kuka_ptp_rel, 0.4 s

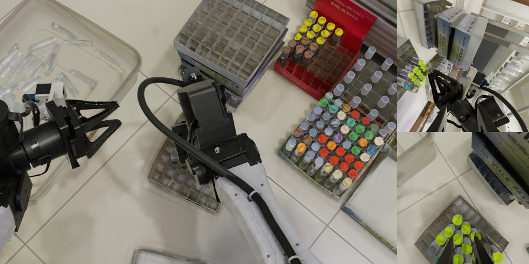R joints 33 96 68 -29 2 4, 354 13 121, 46 27 -84, 48 -88 -1, 22. L joints 15 65 29 13 60 -88, 313 144 210, 66 -72 -19, 35 8 93, 35. Camera 52 -58 970, 33 7 -94, 22 -98 0

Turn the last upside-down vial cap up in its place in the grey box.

R: PTP_REL {A1 -3.22, A2 -1.36, A3 -2.86, A4 0.73, A5 -1.69, A6 -3.31}
R: GRIP(20.2)
L: GRIP(35.8)
